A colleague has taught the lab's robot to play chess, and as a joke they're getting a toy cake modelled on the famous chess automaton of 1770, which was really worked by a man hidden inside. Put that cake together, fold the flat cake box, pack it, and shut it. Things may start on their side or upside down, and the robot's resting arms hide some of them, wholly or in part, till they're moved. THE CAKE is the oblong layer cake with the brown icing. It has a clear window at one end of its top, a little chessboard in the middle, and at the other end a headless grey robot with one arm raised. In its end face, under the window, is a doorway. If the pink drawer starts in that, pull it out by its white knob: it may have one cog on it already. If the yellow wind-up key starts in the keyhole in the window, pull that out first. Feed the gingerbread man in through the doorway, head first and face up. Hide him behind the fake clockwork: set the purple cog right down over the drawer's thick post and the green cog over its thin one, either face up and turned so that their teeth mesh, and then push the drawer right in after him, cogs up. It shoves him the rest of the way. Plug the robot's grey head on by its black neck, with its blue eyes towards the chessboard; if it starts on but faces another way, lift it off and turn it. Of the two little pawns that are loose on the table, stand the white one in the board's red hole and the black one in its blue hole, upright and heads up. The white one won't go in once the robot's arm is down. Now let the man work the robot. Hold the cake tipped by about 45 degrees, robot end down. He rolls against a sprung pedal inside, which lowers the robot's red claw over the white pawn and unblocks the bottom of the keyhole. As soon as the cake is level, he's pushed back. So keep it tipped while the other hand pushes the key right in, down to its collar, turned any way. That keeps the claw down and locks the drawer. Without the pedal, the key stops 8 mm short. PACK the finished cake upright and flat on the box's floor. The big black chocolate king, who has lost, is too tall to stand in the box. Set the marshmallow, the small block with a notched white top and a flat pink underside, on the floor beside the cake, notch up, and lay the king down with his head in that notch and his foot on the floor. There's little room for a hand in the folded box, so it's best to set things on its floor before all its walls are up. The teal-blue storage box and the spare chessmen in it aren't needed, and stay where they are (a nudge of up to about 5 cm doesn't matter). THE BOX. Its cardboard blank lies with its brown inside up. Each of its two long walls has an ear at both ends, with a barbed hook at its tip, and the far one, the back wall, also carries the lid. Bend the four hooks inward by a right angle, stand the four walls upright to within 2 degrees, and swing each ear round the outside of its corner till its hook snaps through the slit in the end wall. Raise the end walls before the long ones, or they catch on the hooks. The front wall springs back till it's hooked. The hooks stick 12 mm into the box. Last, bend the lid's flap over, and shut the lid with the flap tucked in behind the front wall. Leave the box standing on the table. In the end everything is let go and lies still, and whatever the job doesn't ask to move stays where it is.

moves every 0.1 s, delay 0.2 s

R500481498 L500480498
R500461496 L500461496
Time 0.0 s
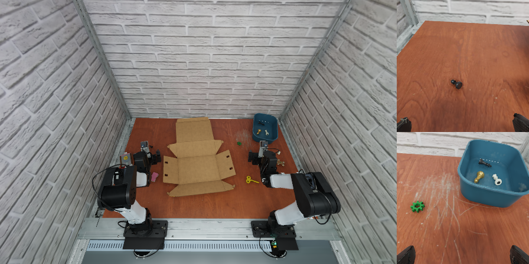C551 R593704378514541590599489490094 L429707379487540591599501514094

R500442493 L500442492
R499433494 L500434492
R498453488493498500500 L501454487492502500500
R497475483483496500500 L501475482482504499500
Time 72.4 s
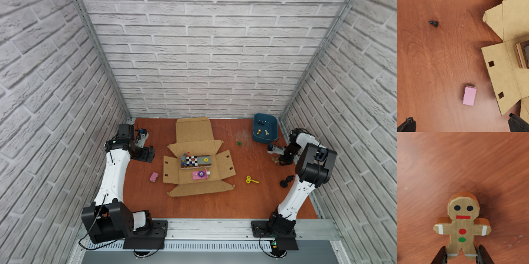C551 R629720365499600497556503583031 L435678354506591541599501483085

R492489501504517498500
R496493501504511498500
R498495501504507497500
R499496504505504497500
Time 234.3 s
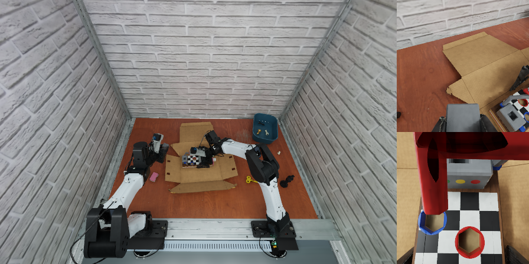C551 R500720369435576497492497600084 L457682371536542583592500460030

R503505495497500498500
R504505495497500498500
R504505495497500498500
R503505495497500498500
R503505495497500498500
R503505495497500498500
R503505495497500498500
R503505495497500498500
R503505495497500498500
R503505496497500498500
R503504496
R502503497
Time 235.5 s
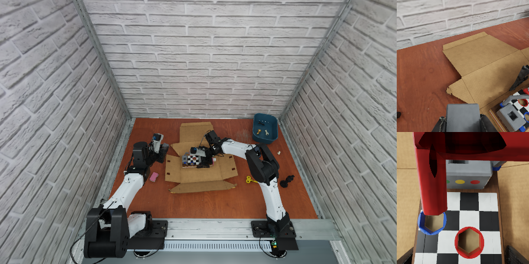C551 R500720368435576497492498600084 L457682371536542583592500460030

R501503498
R501503499
R501502499
R501502499
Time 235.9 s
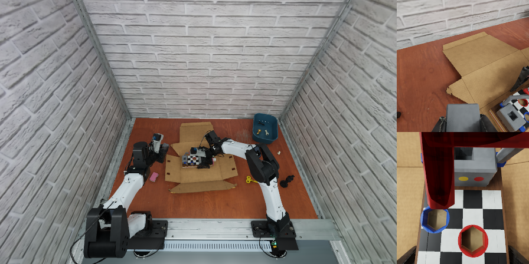C551 R501721368436576496492499600084 L457682371536542583592500460030

R501502499
R500502499
R500502499
R500502499
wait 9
R500491500
R500482500
R500474501
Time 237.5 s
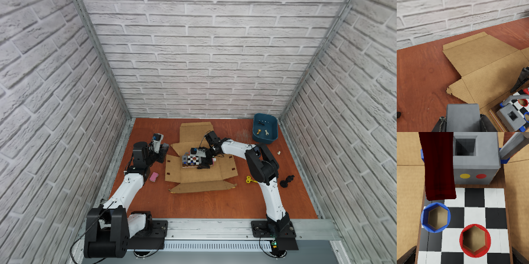C551 R501721367436577495492500600084 L457682371536542583592500460030

R499465503
R508461502503505501500 L511504498500494500500
R517458500503509501500 L521509496500488500500
R529457498502515500500 L530513494500483499500
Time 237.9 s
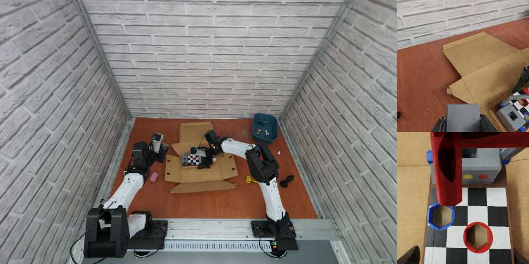C551 R501720367437578493492503600084 L457682371535542583592500461030

R538460499502520498500 L527513495501477498500
R533469501502519498500 L512506500502475498500
R534472502502520497500 L509507502502472498500
R535474503502521497500 L511511502501470498500
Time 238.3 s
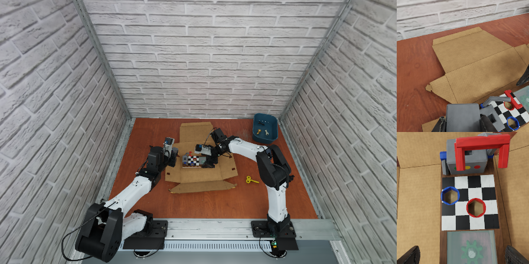C551 R510711364438579499505505600084 L471687367530545584594500467030

R532476503503519498500 L510510501501474499500
R535472504504520498500 L509506502503474498500
R537471504504522497500 L508498504505473497500
R532475503503519497500 L508496504505476497500
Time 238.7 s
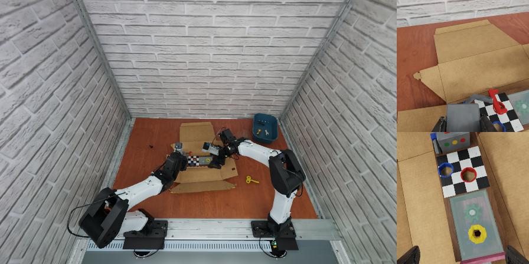C551 R520707362442581508524508597084 L480694365513548587599502484030

R535475502503520497500 L503503503505482498500
R539476500502521496500 L493512502503486499500
R537480497501519496500 L490515502502490500500
R539478498501520496500 L492510500502493500500
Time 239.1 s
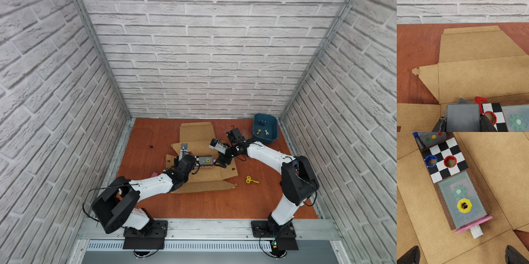C551 R530701362446582518541507591084 L485695366500545589600500500030

R540477497501522496500 L492505499502495500500
R537481496501519496500 L493502499502496500500
R539480496501520496500 L494503499501496501500
R542480495501521495500 L494503498501496502500
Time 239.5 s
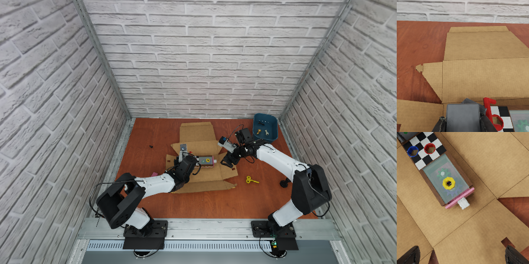C551 R541696361453584526558507581084 L484697367496544590600499505030

R538483495500519495500 L494504498501496502500
R540481494500520495500 L494504498500497502500
R542480493500521495500 L495504498500497502500
R538482494501519495500 L495505498500497502500
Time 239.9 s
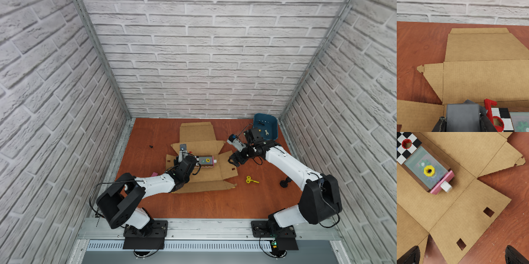C551 R551692360461586532573507568084 L484697367496543590600499506030

R540479494501520495500 L495505498500497502500
R542478494501521495500 L495505498500497502500
R538479495501519495500 L495505498500497502500
R537476496503518495500 L495505498500497502500
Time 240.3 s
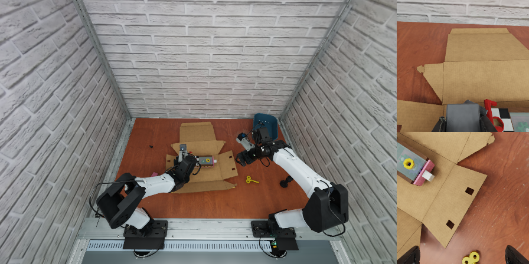C551 R562688358471589536584506553084 L484697367495543590600499506030

R533475497504517495500 L496504497
R532476498504516495500 L497503497
R528477499504514496500 L498502498
R524479499504512496500 L499501499
